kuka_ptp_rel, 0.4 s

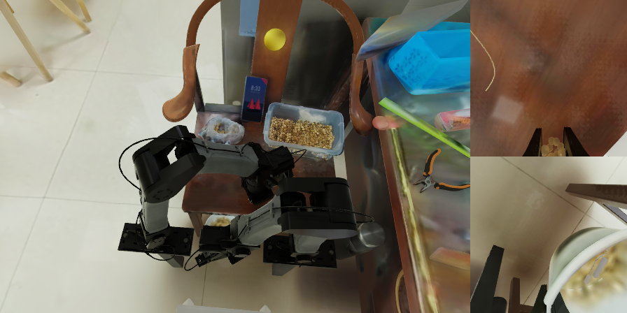R joints 94 91 24 -16 10 -30, 17 -5 -58, 17 13 -98, 82 54 22, 5. L joints -61 104 62 -42 1 2, 158 -77 14, 3 -9 -100, -89 -46 1, 20. Camera -174 -16 847, 49 2 -87, 8 -100 2

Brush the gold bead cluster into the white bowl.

R: GRIP(0.0)
L: PTP_REL {A1 0.34, A2 -7.43, A3 -8.67, A4 -0.77, A5 0.16, A6 -0.22}
L: GRIP(21.5)
